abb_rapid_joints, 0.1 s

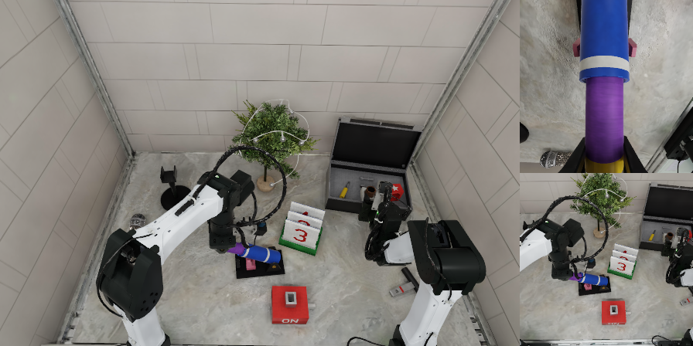R joints 1 108 35 59 11 4, 462 -329 103, 95 -17 -25, 18 98 0, 47. L joints -31 100 86 -79 -2 51, 262 151 151, -3 6 -100, -99 -12 2, 32. Camera -129 54 922, 65 -1 -76, 0 -100 1
T_ROB_R: MoveAbsJ [1.2,108.5,34.6,59.2,10.6,3.9], vmax, fine, tool0;
T_ROB_R: g_MoveTo 47.3;
T_ROB_L: MoveAbsJ [-31.4,100.4,86.3,-78.9,-1.8,50.6], vmax, fine, tool0;
T_ROB_L: g_MoveTo 32.0;

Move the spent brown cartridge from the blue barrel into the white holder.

T_ROB_R: g_MoveTo 47.7;
T_ROB_L: MoveAbsJ [-32.1,101.1,87.8,-81.0,-3.2,49.4], vmax, fine, tool0;
T_ROB_L: g_MoveTo 16.0;
